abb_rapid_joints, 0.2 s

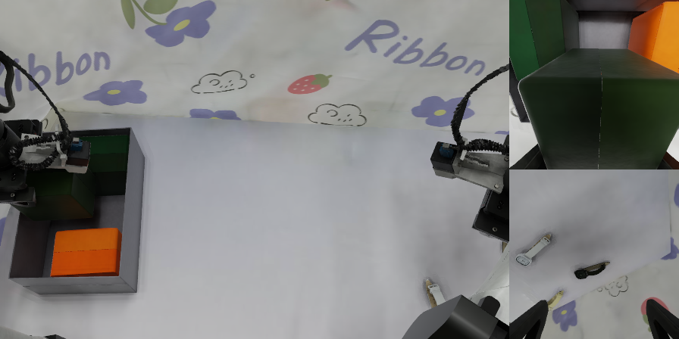R joints -34 89 92 -81 0 -99, 252 -401 218, 15 -11 -98, 89 -41 18, 93. L joints 12 92 86 -82 0 96, 281 288 180, 4 0 -100, -99 -11 -4, 77. Camera -12 -66 826, 44 2 -90, 4 -100 0
T_ROB_R: MoveAbsJ [-34.4,89.3,91.6,-81.5,0.0,-99.3], vmax, fine, tool0;
T_ROB_R: g_MoveTo 92.9;
T_ROB_L: MoveAbsJ [12.2,91.7,86.1,-82.1,0.5,95.6], vmax, fine, tool0;
T_ROB_L: g_MoveTo 77.3;

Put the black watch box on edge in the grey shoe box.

T_ROB_R: g_MoveTo 93.9;
T_ROB_L: MoveAbsJ [12.4,92.5,80.7,-77.2,-0.3,95.9], vmax, fine, tool0;
T_ROB_L: g_MoveTo 56.5;
